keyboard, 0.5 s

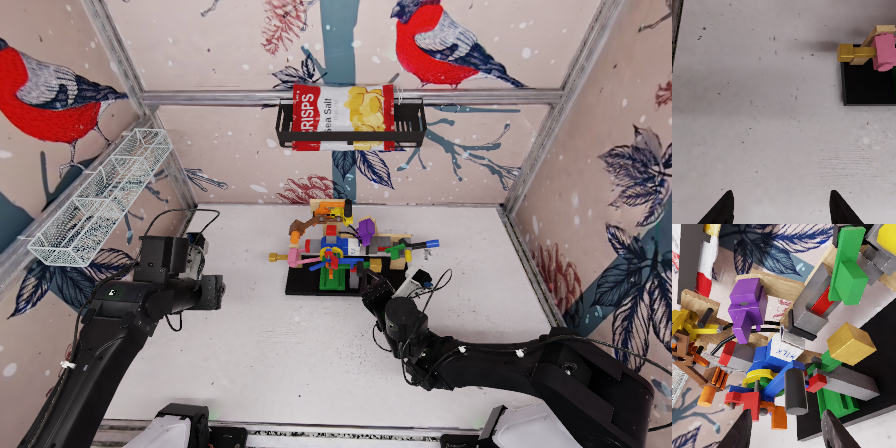R 70 629 433, -27 14 95, 47 88 0, 43. L -289 587 379, 1 80 60, 100 0 -2, 59. Camera 802, -1 72 70, 100 2 0

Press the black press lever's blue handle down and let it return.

R> d56 r17 w12 i4 e6 j6
